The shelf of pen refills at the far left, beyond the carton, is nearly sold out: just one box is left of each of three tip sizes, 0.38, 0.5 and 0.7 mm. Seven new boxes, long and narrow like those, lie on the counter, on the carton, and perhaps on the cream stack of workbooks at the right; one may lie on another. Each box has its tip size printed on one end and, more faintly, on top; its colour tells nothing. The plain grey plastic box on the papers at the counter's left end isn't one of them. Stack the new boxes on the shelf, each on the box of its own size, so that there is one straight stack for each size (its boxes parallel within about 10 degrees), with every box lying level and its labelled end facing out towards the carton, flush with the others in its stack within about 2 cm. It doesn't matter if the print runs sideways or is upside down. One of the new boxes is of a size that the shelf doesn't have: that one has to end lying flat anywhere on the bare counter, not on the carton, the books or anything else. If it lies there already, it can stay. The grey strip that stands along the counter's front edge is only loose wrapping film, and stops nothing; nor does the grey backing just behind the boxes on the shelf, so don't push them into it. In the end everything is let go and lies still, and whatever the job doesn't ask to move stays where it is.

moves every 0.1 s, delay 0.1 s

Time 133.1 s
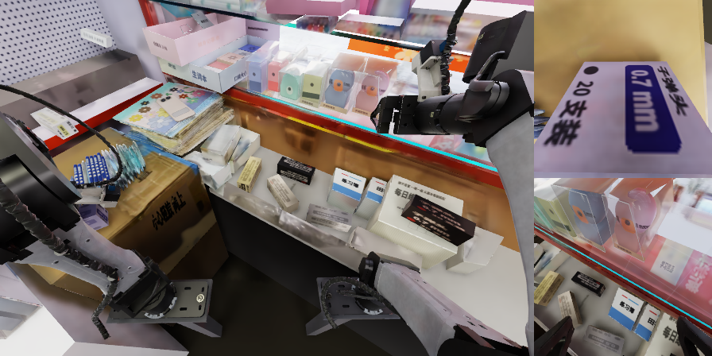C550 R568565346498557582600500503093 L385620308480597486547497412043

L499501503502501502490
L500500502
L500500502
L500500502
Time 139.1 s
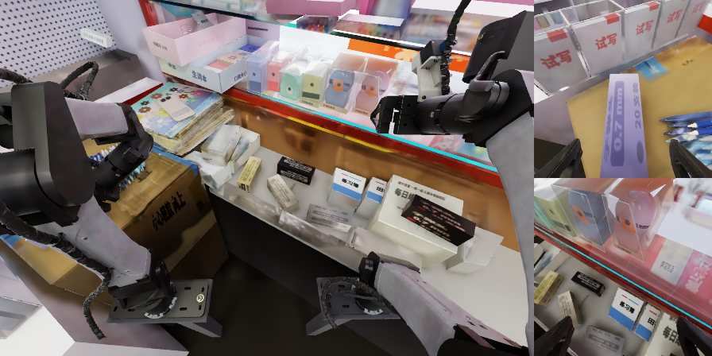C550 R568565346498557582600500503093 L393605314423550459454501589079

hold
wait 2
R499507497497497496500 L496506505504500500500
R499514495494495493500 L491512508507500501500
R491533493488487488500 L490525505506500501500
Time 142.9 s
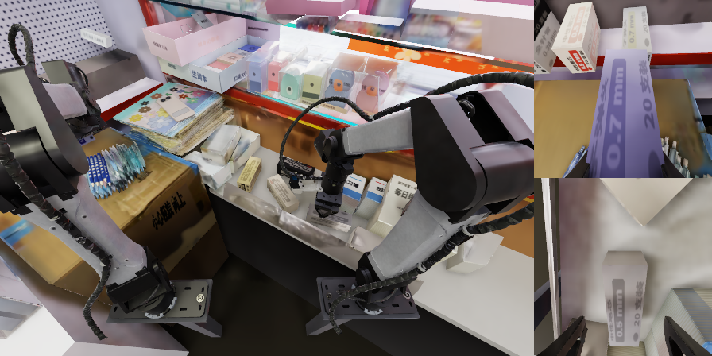C550 R545640336500600499529501596070 L365597370428559536549507587042

L493472518512503506490
L495478514510502505490
L497484510507501503490
L498491505504500502490
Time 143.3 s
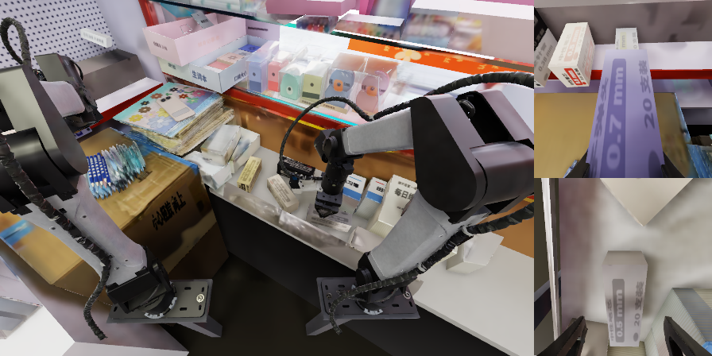C550 R545640336500600499529501596070 L363592374427553542551502586042

L499494502
L499498500
hold
hold
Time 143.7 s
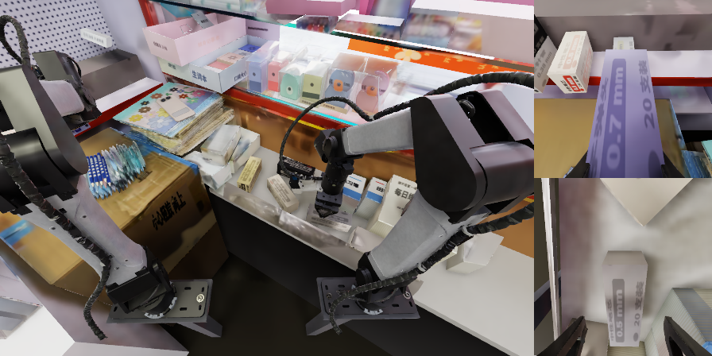C550 R545640336500600499529501596070 L363590375426551544551501586042

hold
R495504508503499501500 L495503503499501499490
R491509516506499502500 L490504508498502499490
R491521513505499501500 L471507518497502499490
R493532508 L456511526496502498490
R495536499499499500500 L444513531496501498490
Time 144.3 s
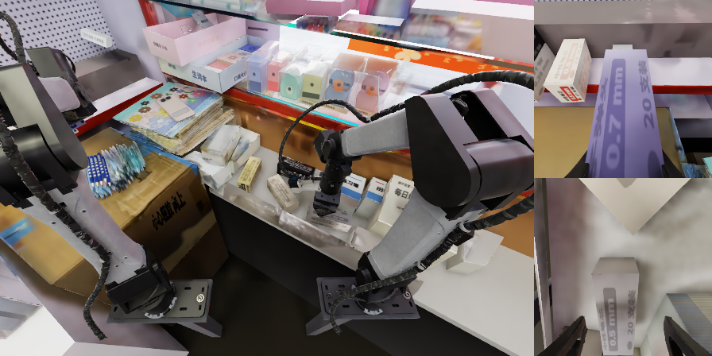C550 R544645338500600501528499596070 L354589381425550544551500586043

R498533498498500500500 L441514532496501498490
R497521502 L447511531498501499490
R497513503 L453509530500501501490
R496507504 L472517519
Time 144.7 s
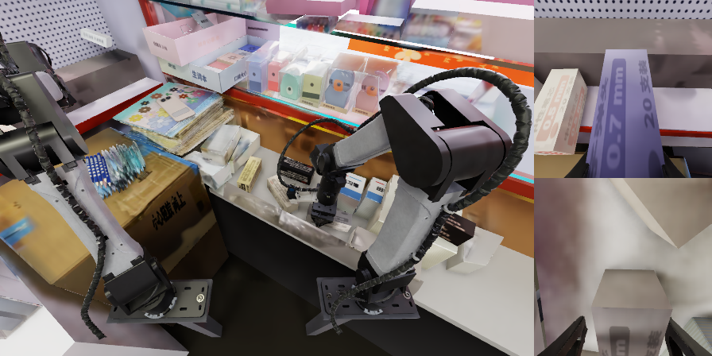C550 R545653336500600497528502596070 L333589392423547544549499587043

R497505504 L487527510496502497490
R497504503 L499529502495502496490
R497503502 L501522501495502497490
R498503498498500500460 L502515500496501497490
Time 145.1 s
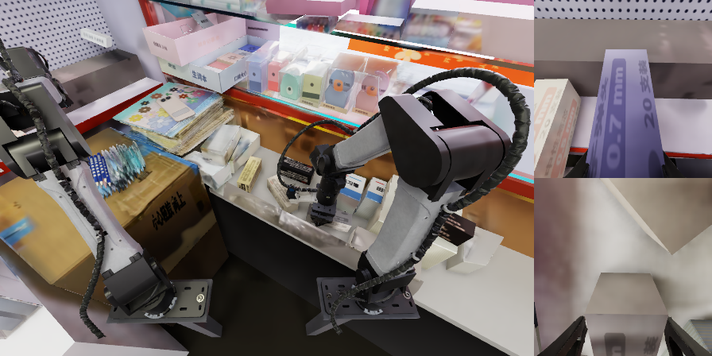C550 R545653337500600499528501596070 L329593395424548544549499587043

R499503495497500499460 L502513499497501498490
R500497489494502499474 L502513499497501498490
R501492482491504498484 L502513499497501498490
R500474485492512499485 L501511500498501498527
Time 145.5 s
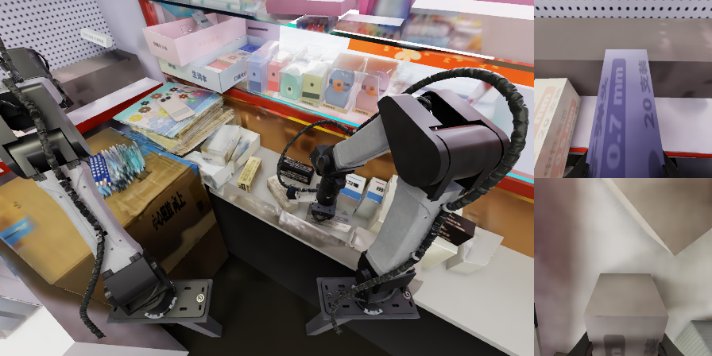C550 R545653335501600497529503596040 L329593395424548544550500587043

R497457491494520500485 L500509500499500499527
R490445506498534503490 L505505499500501500519
R485441515500546504490 L509502497501501501500
R471444520498552507490 L532504489498506499500
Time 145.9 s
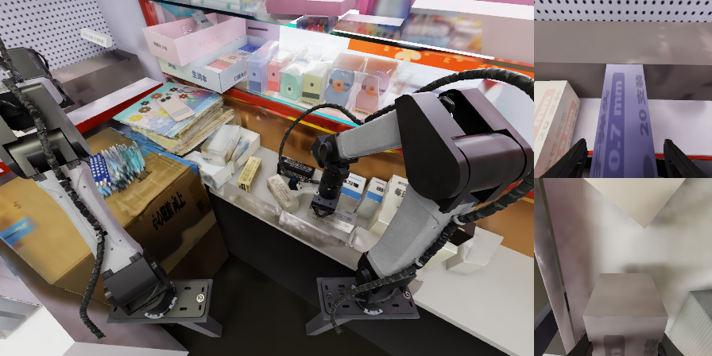C550 R543640337498600496552505585040 L329595395423546544550499587069

R460446524497555509490 L555496481496511499500
R440449527497550511490 L573483468494518499500
R428455527497546513490 L581472465494524501500
R419465520495540514490 L578467457493527502500
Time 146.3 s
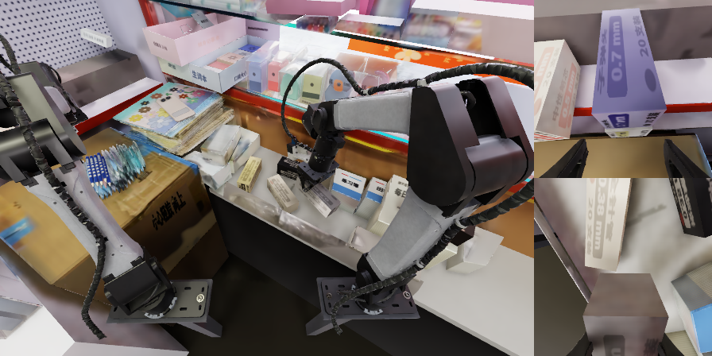C550 R527624348488599502584509554040 L347597383431554548560504580069

R416469516494536514490 L572470450490527503500
R414470512494532514490 L569473446487526503500
R412470510494530515490 L567477441483525503500
R412469505494529516490 L565482437482523503500
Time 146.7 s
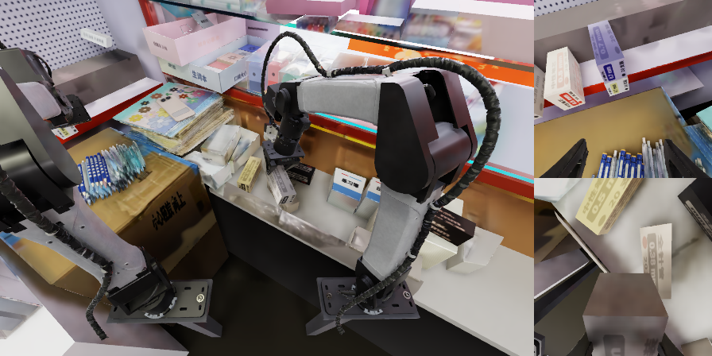C550 R500616352477597503594521528040 L368582367440553560576514563069

R412467502493528516490 L565487433480522503500
R413464498492527517490 L567494431480522502500
R413461495492527518490 L568499431480522502500
R418454492492527520490 L571506432480523502500
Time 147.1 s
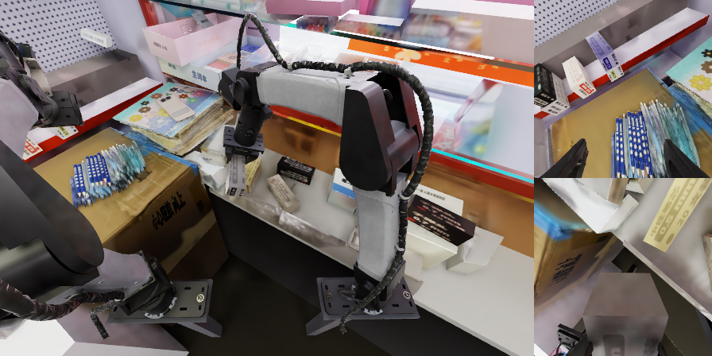C550 R472607351464593505593536505040 L385568348446553566584528546069

R422448491493526521490 L573511433481524503500
R435445494495522520490 L576517438484526504500
R447444498496518520490 L578521441486528505500
R466459501497513515490 L582523452492532508500
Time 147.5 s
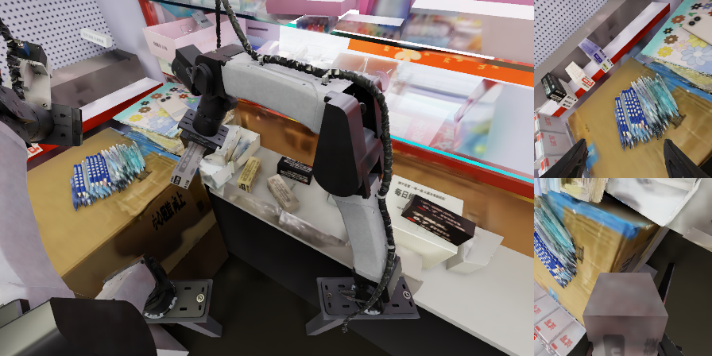C550 R451592347449586510584552486040 L406562328455552572587542525069

R479472503498509510490 L583523462498536511500
R487485503499505506490 L580535477504540511500
R489490503500503505490 L576542489508542512500
R490491502501501505490 L561552502505538507500
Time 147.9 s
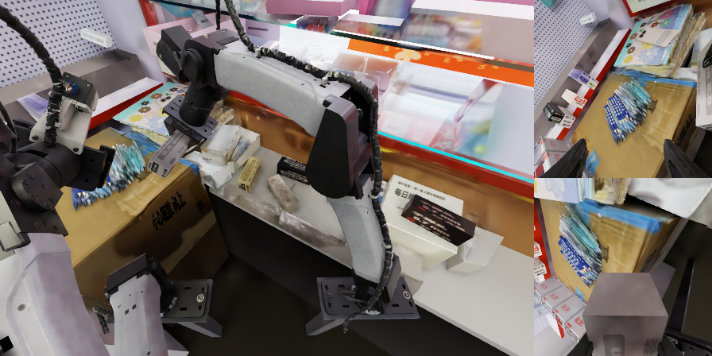C550 R448588348446584511581555478040 L428567317473539588582557500069

R490489502502500505490 L547549509505532504500
R490489502503500505490 L531533511503523501500
R490489502503500505490 L520521508502515500500
R491490503503500505490 L512509504502509500500
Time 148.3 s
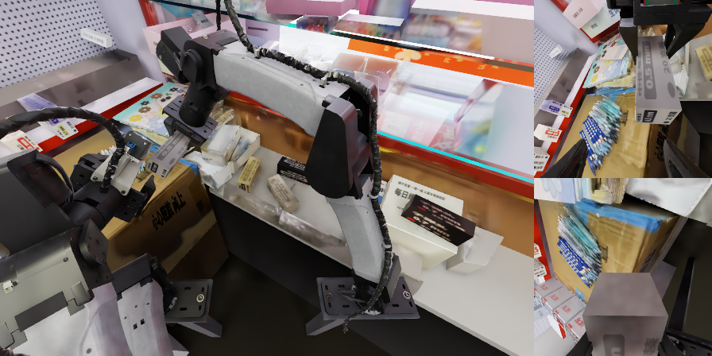C550 R447588347446583511580555477041 L438579319493536593578560483069

R492490504503500504490 L509507502501506499500
R494491504502500504490 L508509501500505498500
R496493503502500503490 L507510501499504498500
R498499502 L506511500499504497500
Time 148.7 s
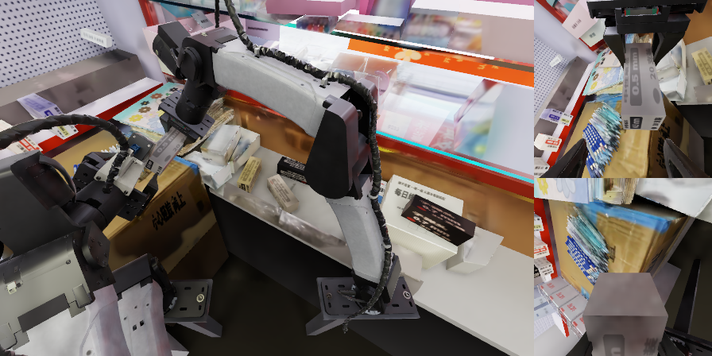C550 R445585348442581513578559479041 L439578319495533594576562482069

L505511500498503497500
R502503500 L505509500498503497500
R502503499 L505507499498503498500
R502503499 L504505499
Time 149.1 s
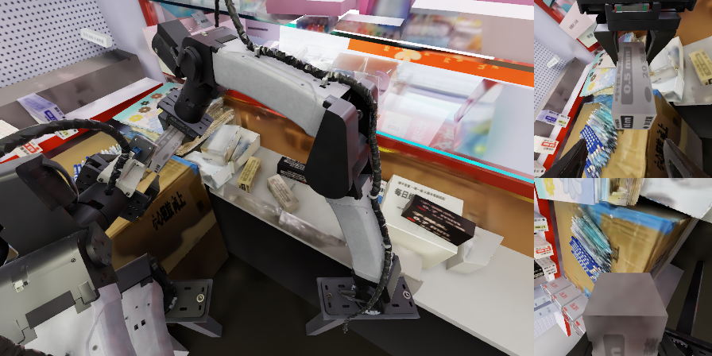C550 R445585349442580513577560479041 L440580320498533594577561480069

R502502499 L502504499
R502501499 L501503499
R502500499 L499503499
L499502499
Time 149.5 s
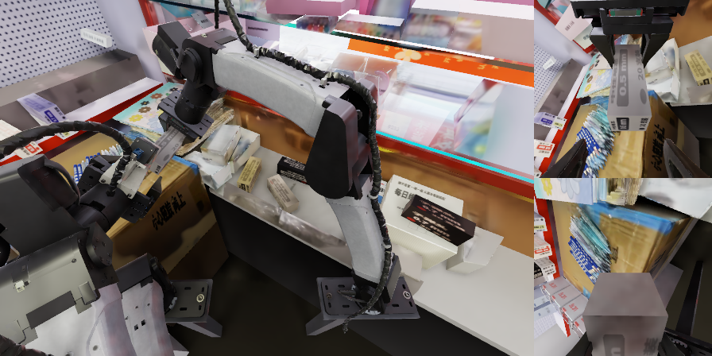C550 R445586348443581513578559479041 L440580319499534594577560479069

R501498500
R501498500
R501498500
R501498500
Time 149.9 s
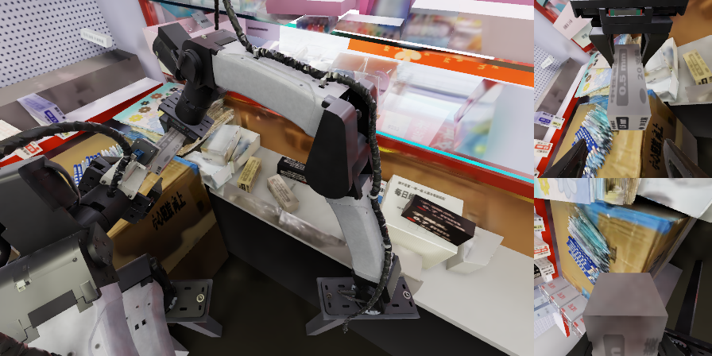C550 R445586348443581513578559479041 L440581319499535594577560478069

R501498500
R501498500
R501498500
R501498500
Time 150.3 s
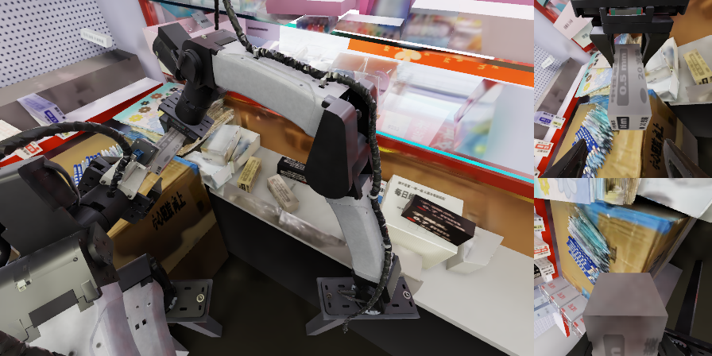C550 R445586348443581513578559479041 L440581319499535594577560479069

R501498500
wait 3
L497501502500497500500
L494502504499494499500
L492500507500492499500
L485495508503489500500
L482489513506487500500
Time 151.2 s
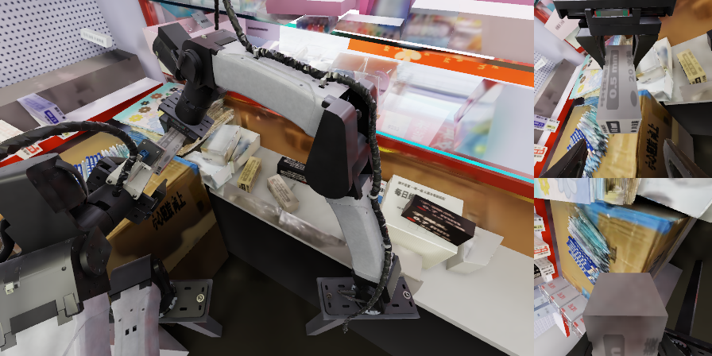C550 R445586348443581513578559479041 L443582320502537593577559475069

L483485519508487500500
L496490528506494500500
L502495536504497499500
L500501535502496499500
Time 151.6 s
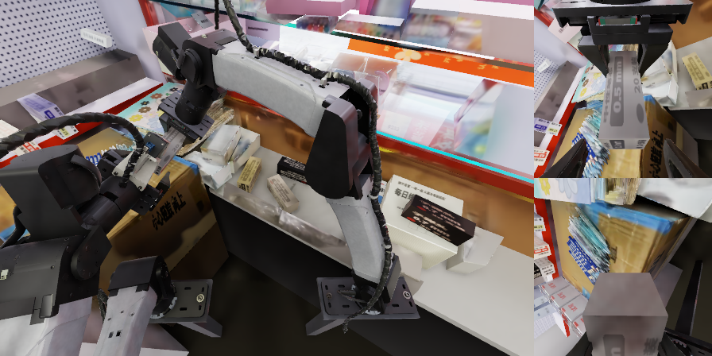C550 R445586348442581513578559479041 L444583327503536593576560474069

L499502531501495499500
L496497521503495499500
L497492514505495499500
L496490509506496499500
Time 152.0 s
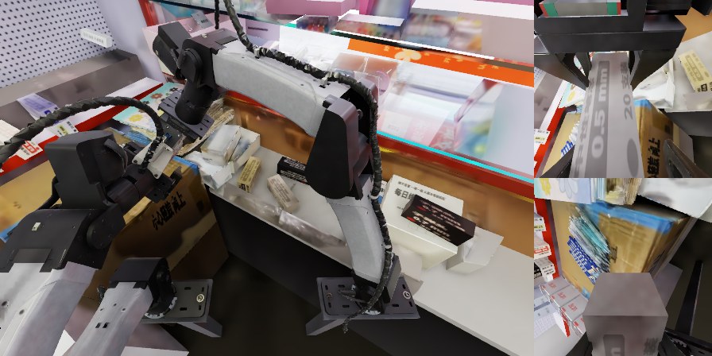C550 R445586348442581513578559479041 L445586334502541591576558472069

L496491506505496499500
L496493505504496499500
L497494504503497499500
L496494504503497499500
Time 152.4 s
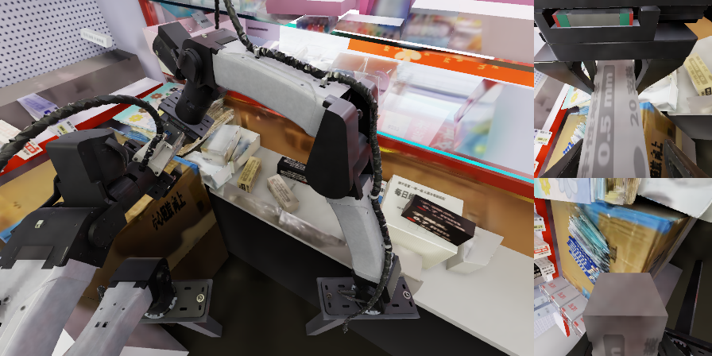C550 R445586348443581513578559479041 L445585334501539592577559474069

L497494503503497499500
L498495503503497499460
L498496502502498499460
L499498501501499500475
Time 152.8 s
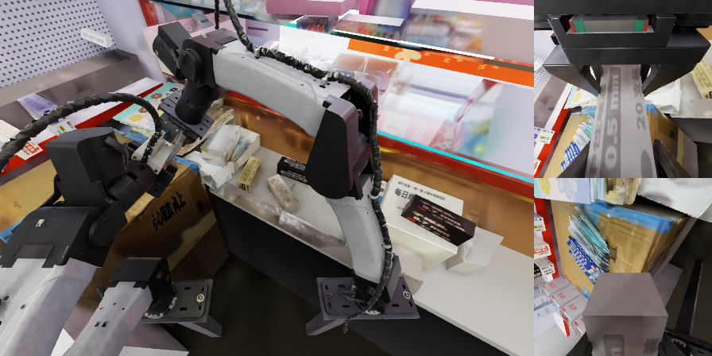C550 R445586348443581513578559479041 L444584335499537593577559477041

L500499500501500499484
R501501499499499499529 L502501500500501499485
R502502497498499498529 L502503499499501499485
R509498495500497497520 L502503496
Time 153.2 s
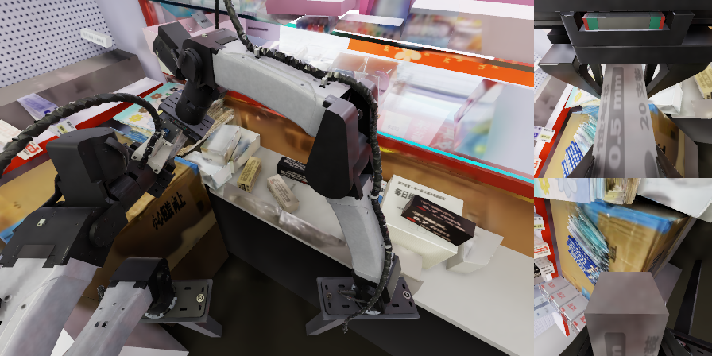C550 R445585348442581512578559479068 L444585335499538593578558477041

R515495494501495495500 L502501493499502499490
R527494501506492493500 L488491492502494496490
R535492508511488491500 L476481492505487493490
R547517517512485485500 L455475503506475489490
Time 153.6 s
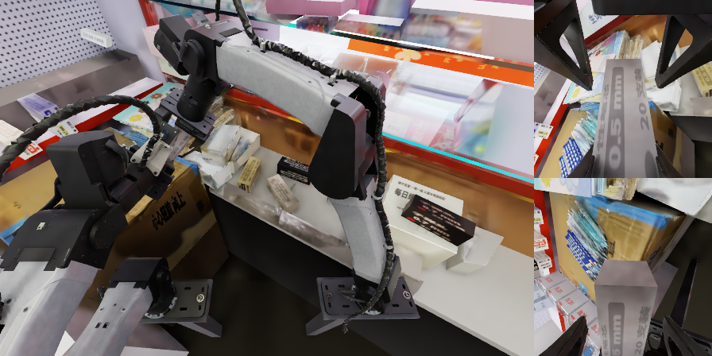C550 R450581347443581512580558486068 L440586334494538592581556482041

R555545520512482479500 L443470514506469486490
R562573518509479473510 L431469524507465484490
R564584518508477471510 L423468530509462484490
R564579519509475473506 L418468528512462485490
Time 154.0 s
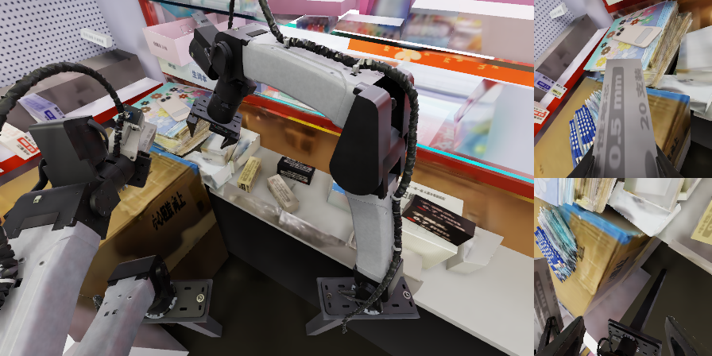C550 R469596352458591509591541503078 L420586339468546583590541512041

R566571518509474475500 L417465527516462487490
R568565515509473477500 L413466523518463490490
R570563513508472478500 L413466521520464492490
R573562506504473479500 L410470518521465494490
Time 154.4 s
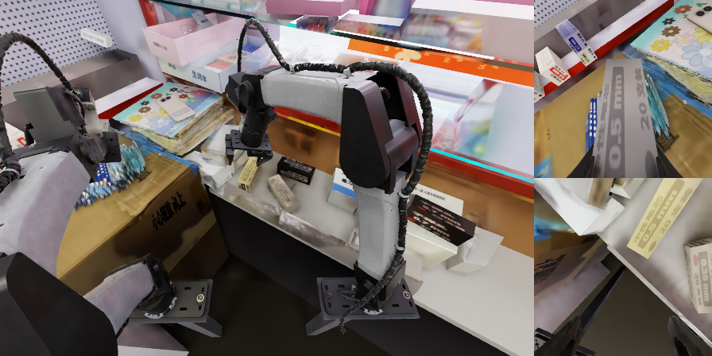C550 R490618355478597505595521525078 L394587347446550567583525549041

R574561502502475479500 L410473516522466495490
R568553496499480482500 L411479512521469497490
R561545492497484484500 L412482509520471499490
R542530493498488488500 L424484506517476501490
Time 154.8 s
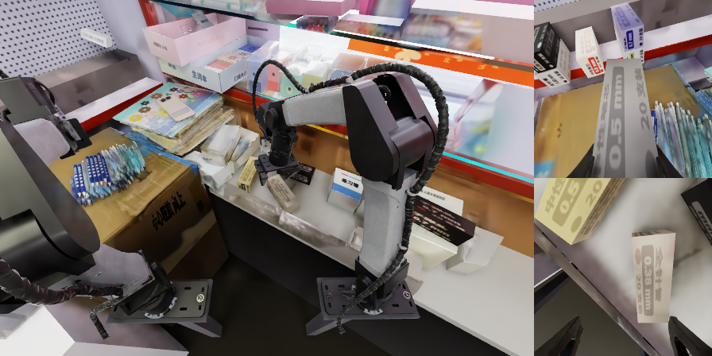C550 R512635353493600500591507540078 L366590351430550551563510577041

R527519494498491491500 L435485505514480502490
R515511496499493494500 L457481503511487504490
R511508495498495495500 L471478503509492505490
R510508493498497495500 L483477501506495505490
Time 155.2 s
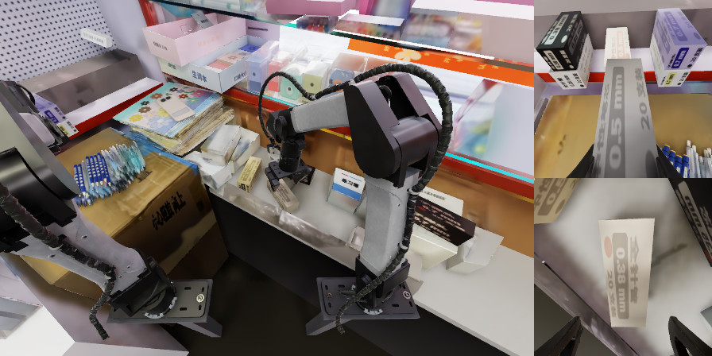C550 R516637354496600501589503546078 L352593352424548543550502586041

R510508492497497495500 L487477502505497505490
R510508492497498495500 L488478501504498505490
R509507492497498495500 L490480501503498505490
R508507492497499496500 L490480501503498505490
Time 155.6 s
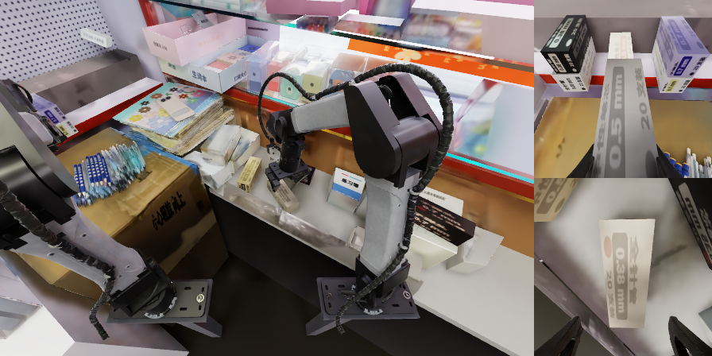C550 R517638354497600501588502547078 L351591352423547543549500587041

R506505494497499497500 L490481501502498505490
R504504496498500498500 L491483500502499505490
R502503497 L494489499501499503490
R502503497 L498496499
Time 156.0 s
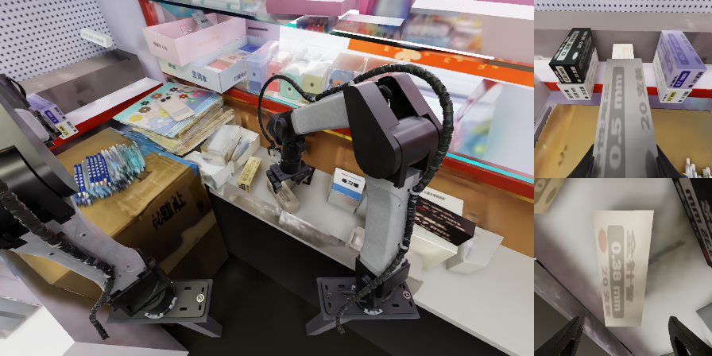C550 R518638353499600500588501548078 L349587352420543543547499588041

R501503497
R501503498
R500502499 L501501501
R500502499 L501502501
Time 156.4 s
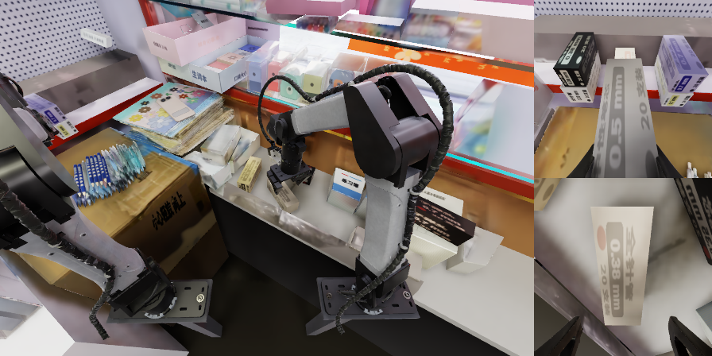C550 R518639353500600500588501548078 L348586352420542543547500588041

R500502499 L501502501
R500502500 L502502500
L502503500
L502503500
L502503500
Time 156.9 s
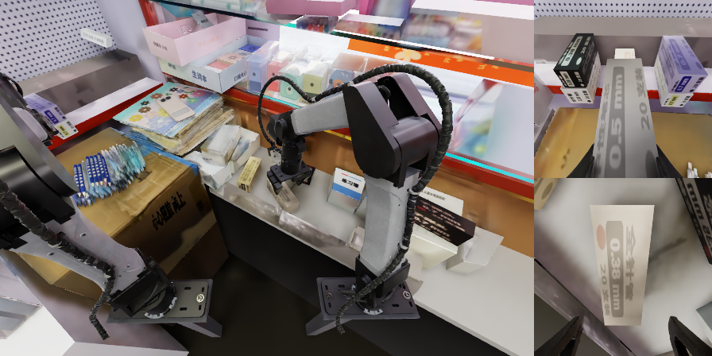C550 R518639352500600499588501548078 L348586352420542543547500588041

L501503500
L501502500
hold
hold
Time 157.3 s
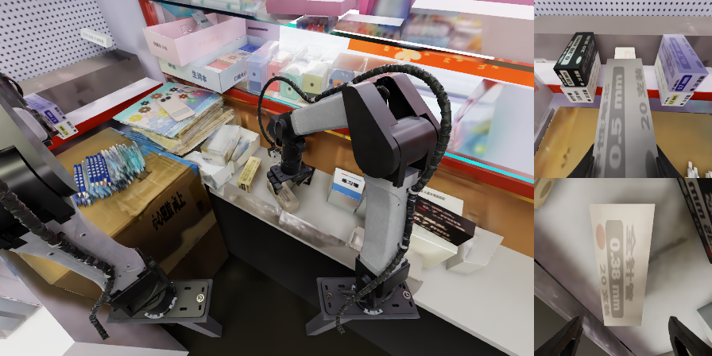C550 R518639352500600499588501548078 L348586352420543543547500588041

hold
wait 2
R494504506502499501500 L495502505500501500490
R488509511504499502500 L490504509499503499490
R488521510504498502500 L471505520498503498490
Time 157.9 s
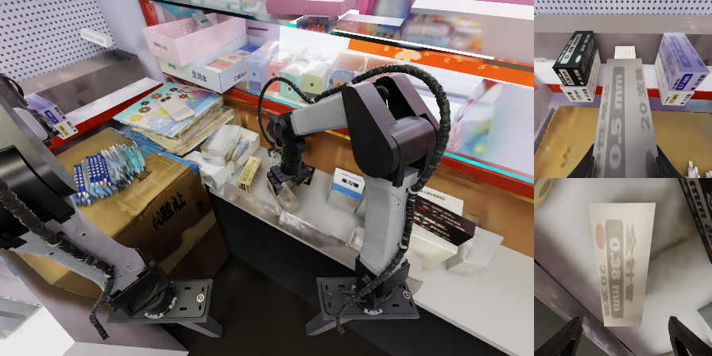C550 R518641352500600498588501548078 L348588353421544542547501588041

R490529509504499502500 L455504527498503498490
R494532503502499501500 L440500532
R497533497500499500500 L438500532501502499490
R497523497 L443499530502502501490
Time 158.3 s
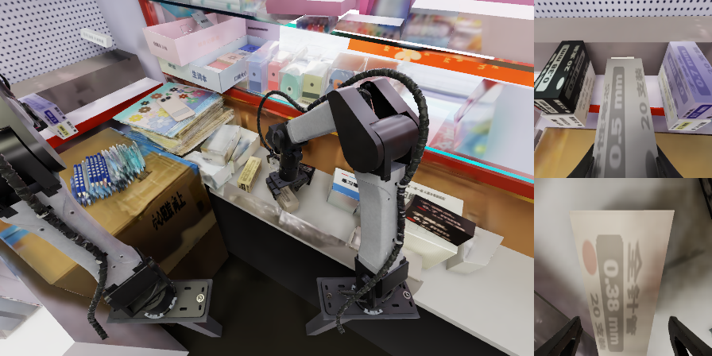C550 R518650352501600497588501548078 L329588363421544542547502588041

R496514500 L449499528503502502490
R494505502 L468508518
R494502503 L482516510500502499490
R495502501 L495517502
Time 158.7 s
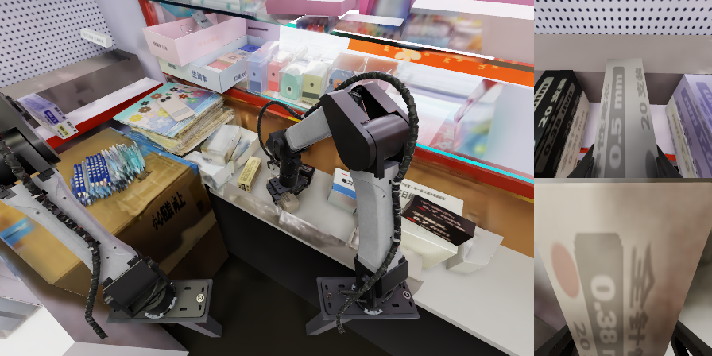C550 R518653352501600498588501548078 L316590370420542542547501588041

R496502500 L497511501
R497502497499499500460 L498503500
R498502494498499499460 L498501500
R501496490496500498469 L498501500
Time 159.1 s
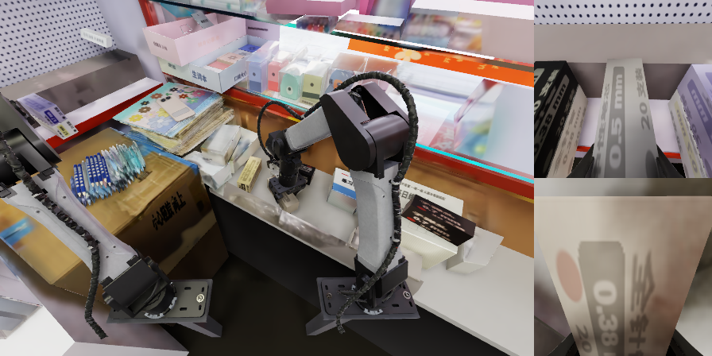C550 R518654353500600498588501548044 L316593371421544542547502588041

R503490487495500498485 L498501500
R494470494497501502487 L497500500502501500525
R484450502500501507488 L497498500502501501525
R460430519508497519488 L502496497503501501518
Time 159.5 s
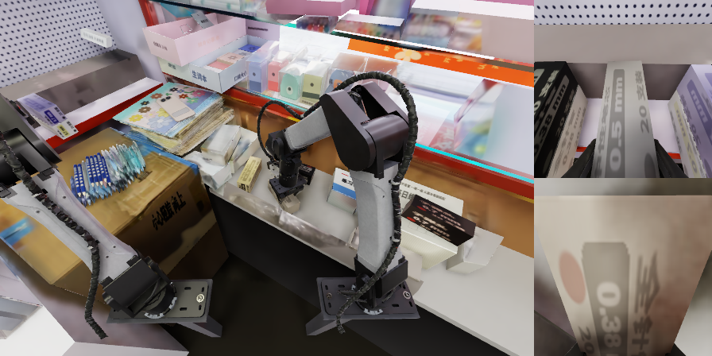C550 R518651351502600493588502547042 L316592371420542543548501588064

R438415535516492531487 L509497494502500501500
R420417537520481539490 L530501487503501497500
R412426531521471543490 L550499480504501493500
R412438522523463542490 L563495488510503486500
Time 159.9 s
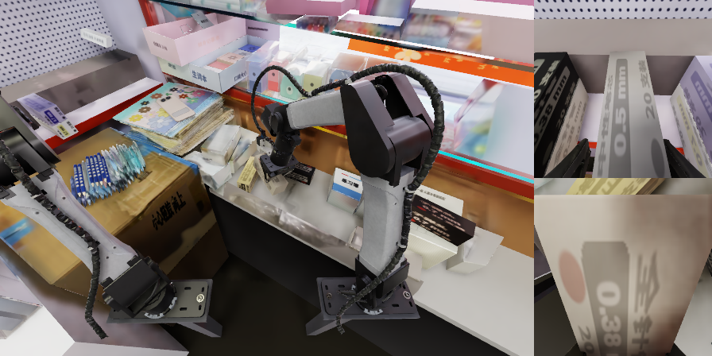C550 R500631361473596507579519558041 L321598366422546542547501588064

R413441518526458542490 L566492500516504481500
R417440516530456542490 L578491509519505471500
R419438515534455542490 L591499507518506461500
R425440510537455541490 L599492495516505456505
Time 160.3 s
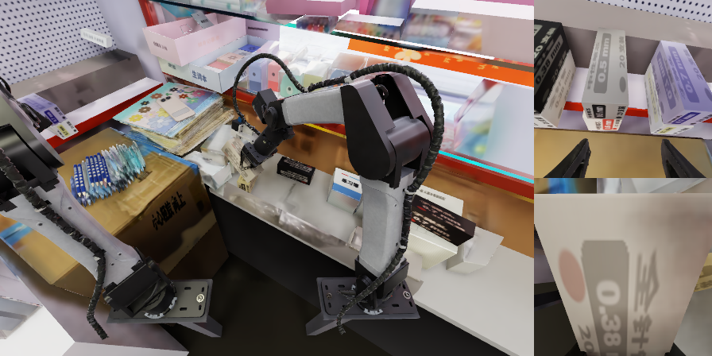C550 R480621364439579507544527586042 L341591367433551554549477584064

R430442505539455540490 L602482484515503455505
R437440501542456539490 L602477473512502455509
R442436500545458539490 L602479467509501454507
R448433499548461538490 L602487463506501454500
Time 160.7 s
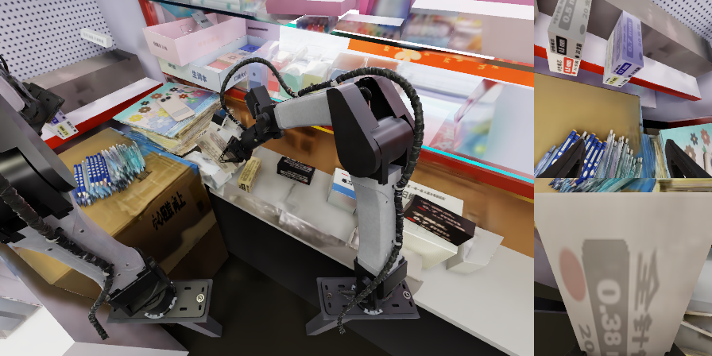C550 R463613365417556499503506600042 L367576363454558567540446574075

R453432498550463538490 L603492462503501453500
R458432501550468535490 L604494462502502452500
R462433503549472532490 L605493463501503452500
R468432508544480528490 L605491467502504452500
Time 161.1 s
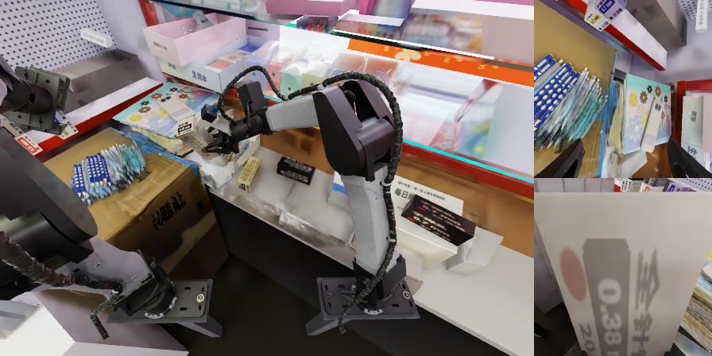C550 R451601367406533490478465591042 L394568354479564574518428567075

R472431510539485524490 L605487472502505451500
R481442507529490519490 L602488481501508453500
R487454503522492514490 L599491488499511454500
R492468498514494510490 L587501496495513460500
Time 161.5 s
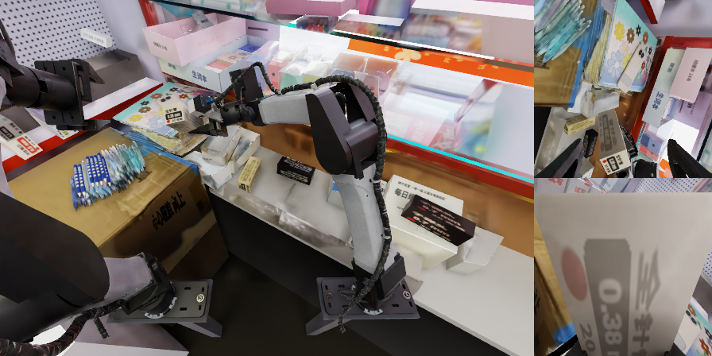C550 R445589371403521489478438576042 L423560350511560579495421561075

R494476497510495507490 L575509499491513466500
R494479496508495507490 L552514498490510475500
R495479496508495506490 L533516496490506481500
R495478496508495506490 L518515495491502487500
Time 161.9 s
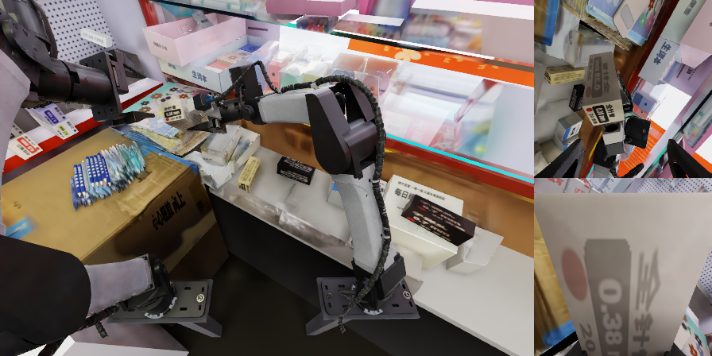C550 R445588371403520489478436574042 L441560352535557575485425564075

R495478496508496506490 L512513494493501491500
R496481496506496506490 L509512493494501493500
R497487496504498504490 L509512493494501494500
R499491498502499502490 L509511493494501494500
